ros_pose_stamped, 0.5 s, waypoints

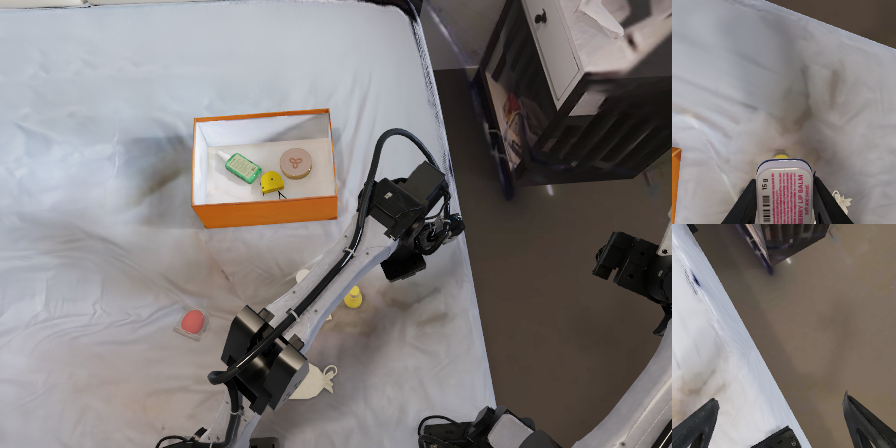R 220 -410 316, 41 -23 -88, -49 -87 0, 92. L 303 -102 157, -1 -19 -98, -96 -28 6, 37. Camera 49 26 954, 39 -3 -92, -7 -100 0
right_pose: {position: {x: 0.2199, y: -0.4096, z: 0.3158}, orientation: {x: 0.938, y: -0.247, z: 0.235, w: 0.061}}
right_gripper: {position: 0.0918}
left_pose: {position: {x: 0.3030, y: -0.1024, z: 0.1574}, orientation: {x: 0.797, y: -0.596, z: 0.055, w: 0.078}}
left_gripper: {position: 0.0369}

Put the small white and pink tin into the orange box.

right_pose: {position: {x: 0.2199, y: -0.4094, z: 0.3158}, orientation: {x: 0.938, y: -0.247, z: 0.235, w: 0.060}}
left_pose: {position: {x: 0.3992, y: 0.0454, z: 0.2036}, orientation: {x: 0.944, y: -0.310, z: 0.103, w: 0.038}}
left_gripper: {position: 0.0000}
